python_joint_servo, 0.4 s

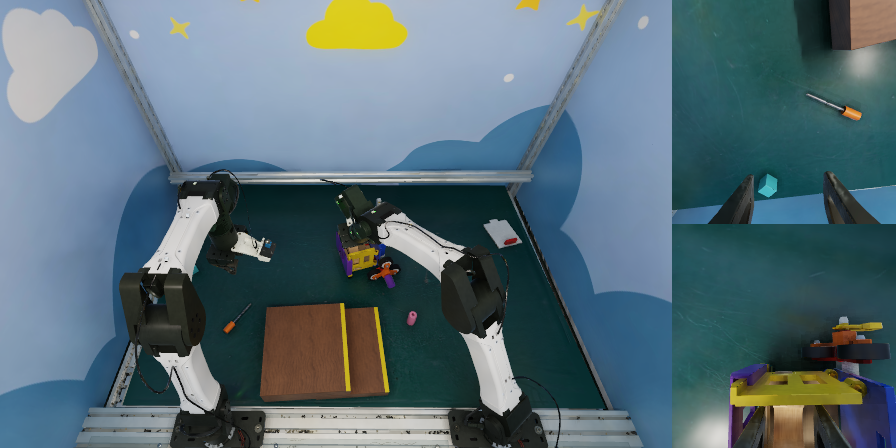R joints 38 127 110 -43 10 18, 461 -1 110, 50 15 -85, 27 -96 -1, 36. L joints -1 105 98 -82 1 98, 342 296 164, 1 -2 -100, -99 15 -1, 48. Camera -126 36 892, 63 1 -78, 0 -100 -1
right.servo_j([0.655, 2.220, 1.916, -0.743, 0.173, 0.315])
right.gripper.move(0.036)
left.servo_j([-0.025, 1.834, 1.713, -1.436, 0.020, 1.706])
left.gripper.move(0.048)

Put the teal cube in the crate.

right.servo_j([0.672, 2.120, 1.903, -0.831, 0.181, 0.329])
left.gripper.move(0.047)
